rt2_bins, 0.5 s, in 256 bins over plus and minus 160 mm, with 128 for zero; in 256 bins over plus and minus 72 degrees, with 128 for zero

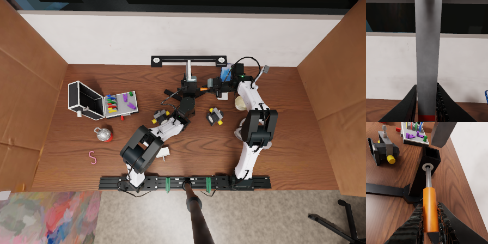R 482 -95 157, 15 88 -45, 94 2 35, 15. L 477 1 283, 99 1 15, 1 -100 1, 20. Camera 26 39 902, 33 -2 -94, 0 -100 2

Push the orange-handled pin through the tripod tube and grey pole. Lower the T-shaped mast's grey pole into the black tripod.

0 128 128 128 128 128 128 255 129 129 128 128 128 128 255
